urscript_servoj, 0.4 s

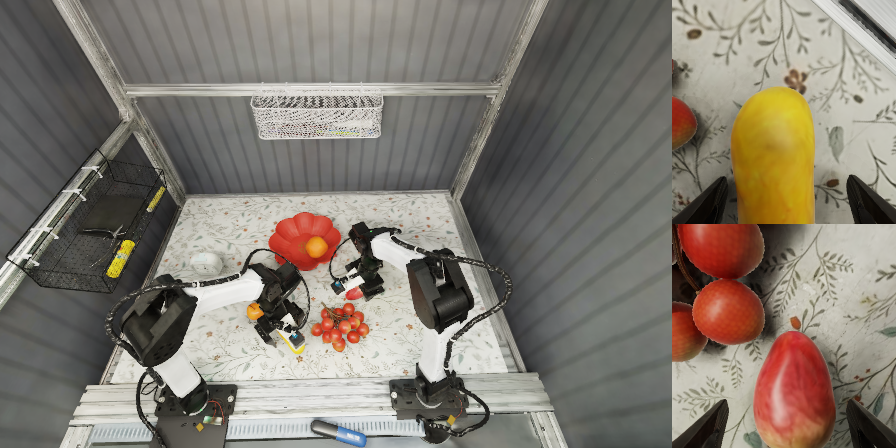R joints 23 108 73 -55 -9 -95, 295 -146 38, -8 15 -99, 88 48 0, 83. L joints -43 100 58 -53 20 99, 159 82 26, -29 -19 -94, -63 78 4, 81. Camera -129 -63 893, 63 -1 -78, -2 -100 -1
servoj([0.3992, 1.8823, 1.2681, -0.9622, -0.1622, -1.6603]) # right
rq_move(35) # right
servoj([-0.7432, 1.7372, 1.0101, -0.9215, 0.3411, 1.7265]) # left
rq_move(42) # left

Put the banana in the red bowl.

servoj([0.4101, 1.9080, 1.2709, -0.9397, -0.1599, -1.6462]) # right
rq_move(32) # right
servoj([-0.7563, 1.7332, 1.0122, -0.8890, 0.3434, 1.7111]) # left
rq_move(41) # left
